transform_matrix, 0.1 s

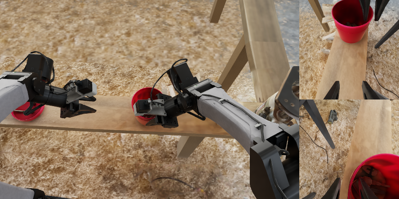R 303 26 87, -17 68 -71, 96 28 4, 30. L 321 212 112, 17 -71 -68, -97 -24 1, 37. Camera 61 -11 766, 42 6 -91, 12 -99 -1
right matrix: -0.225 0.959 -0.172 0.303 0.678 0.281 0.679 0.026 0.699 0.036 -0.714 0.087; gripper: 0.030
left matrix: 0.174 -0.970 0.168 0.321 -0.659 -0.242 -0.712 0.212 0.732 0.013 -0.681 0.112; gripper: 0.037

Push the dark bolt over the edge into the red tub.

right matrix: -0.234 0.959 -0.159 0.306 0.682 0.278 0.677 0.023 0.693 0.050 -0.719 0.105
left matrix: 0.175 -0.970 0.168 0.321 -0.659 -0.242 -0.712 0.212 0.732 0.014 -0.681 0.112; gripper: 0.038
